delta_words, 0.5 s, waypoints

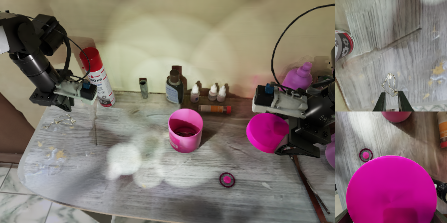R 226 450 253, -35 93 7, 27 3 96, 88. L -284 501 377, 11 99 -1, -21 1 -98, 17. Camera 595, -3 82 57, 100 4 0

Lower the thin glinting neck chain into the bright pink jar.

R down 1 tipaway 0 close 40 L left 33 down 30 away 7 tipnear 1 cw 1 tipleft 1 close 1
